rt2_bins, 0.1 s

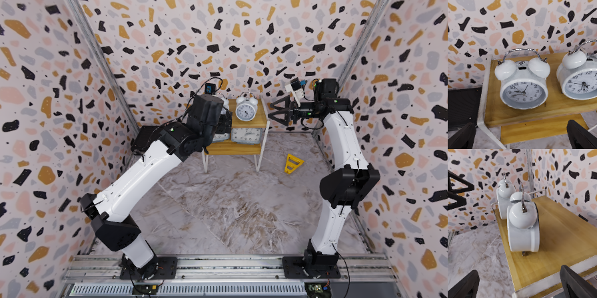R 451 -165 401, 25 95 -20, 95 -28 -12, 78. L 389 59 427, 93 -11 -34, -12 -99 -2, 93. Camera -110 27 807, 67 -1 -75, -1 -100 0

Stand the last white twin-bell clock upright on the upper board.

0 128 128 128 128 128 128 42 128 128 128 128 128 128 0
